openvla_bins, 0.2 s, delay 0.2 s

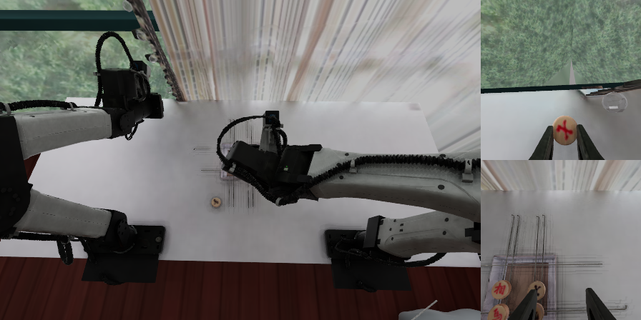R 65 -27 572, 1 -38 92, 100 1 -1, 48. L -262 -182 678, 5 -42 91, 100 4 -4, 23. Camera 614, -1 -41 -91

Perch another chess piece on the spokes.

141 126 127 127 129 128 131 148 139 123 128 128 128 46
